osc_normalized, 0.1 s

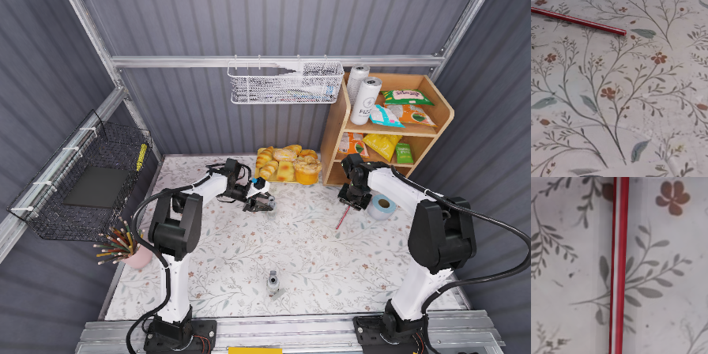R 388 -272 72, 17 -14 -98, -58 -81 2, 35. L 377 35 116, -17 -92 -35, -98 20 -4, 40. Camera -60 57 791, 64 -1 -77, -2 -100 -1

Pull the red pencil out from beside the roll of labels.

[-0.003, -0.004, -0.065, 0.001, 0.015, -0.010, 0.25, 0.000, 0.000, 0.000, 0.000, 0.000, 0.000, 1.00]
